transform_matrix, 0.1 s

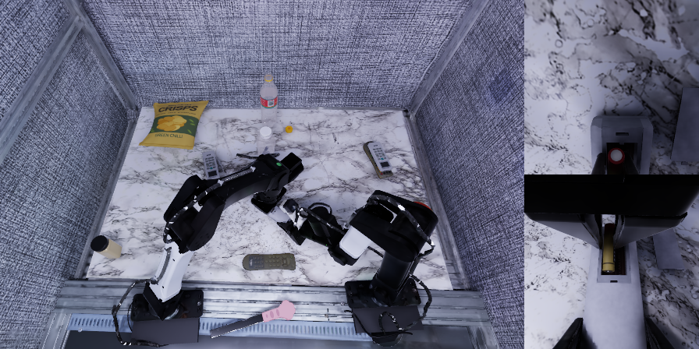R 242 -51 14, 56 65 -51, 76 -65 0, 44. L 287 8 34, 9 11 -99, 75 -66 -1, 9. Camera -100 20 882, 51 0 -86, -5 -100 -3
right matrix: 0.326 0.760 0.562 0.242 0.387 -0.650 0.654 -0.051 0.862 0.004 -0.506 0.014; gripper: 0.044
left matrix: 0.653 0.753 0.086 0.287 0.745 -0.658 0.109 0.008 0.138 -0.007 -0.990 0.034; gripper: 0.009

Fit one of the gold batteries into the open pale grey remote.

right matrix: 0.327 0.760 0.562 0.242 0.388 -0.650 0.654 -0.051 0.862 0.004 -0.507 0.014; gripper: 0.020
left matrix: 0.654 0.752 0.087 0.285 0.745 -0.659 0.103 0.007 0.135 -0.003 -0.991 0.033; gripper: 0.000
